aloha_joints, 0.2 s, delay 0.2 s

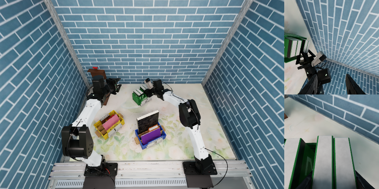R joints 26 139 112 -10 -11 -7, 579 6 110, 63 51 -58, 63 -78 0, 52. L joints -2 91 74 -2 30 -94, 478 206 309, 81 -53 -27, 34 4 94, 46. Camera -130 60 895, 65 -1 -76, -1 -100 1
[-0.036, 1.584, 1.296, -0.038, 0.523, -1.634, 0.50, 0.458, 2.424, 1.958, -0.172, -0.194, -0.130, 0.57]

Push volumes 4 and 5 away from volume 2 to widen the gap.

[-0.036, 1.584, 1.296, -0.038, 0.523, -1.634, 0.50, 0.458, 2.402, 1.987, -0.209, -0.192, -0.133, 0.12]
